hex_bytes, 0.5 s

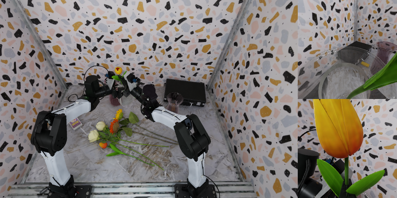R -132 517 581, -75 -30 59, 66 -21 72, 1. L -126 627 637, 85 9 53, 53 0 -85, 62. Camera 888, 1 76 65, 100 -2 0

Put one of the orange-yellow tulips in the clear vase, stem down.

8047FA7FF7F97F980FB65800800800800800800C54
